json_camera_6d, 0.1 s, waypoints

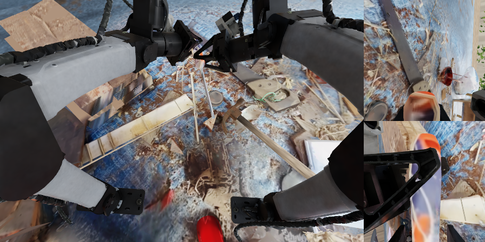R 56 -175 466, -82 0 58, 56 21 80, 42. L 43 -232 495, 71 -30 64, 49 -44 -75, 30. Camera 567, -4 -37 -93
{"right": {"position": [0.056, -0.175, 0.466], "rotation": [0.120, -0.977, 0.178, 0.564, 0.214, 0.798], "gripper": 0.042}, "left": {"position": [0.043, -0.232, 0.495], "rotation": [-0.509, -0.845, 0.163, 0.492, -0.441, -0.750], "gripper": 0.030}}

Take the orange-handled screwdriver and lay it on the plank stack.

{"right": {"position": [0.074, -0.180, 0.457], "rotation": [0.117, -0.975, 0.186, 0.561, 0.220, 0.798], "gripper": 0.044}, "left": {"position": [0.043, -0.232, 0.493], "rotation": [-0.506, -0.847, 0.164, 0.487, -0.437, -0.757], "gripper": 0.026}}
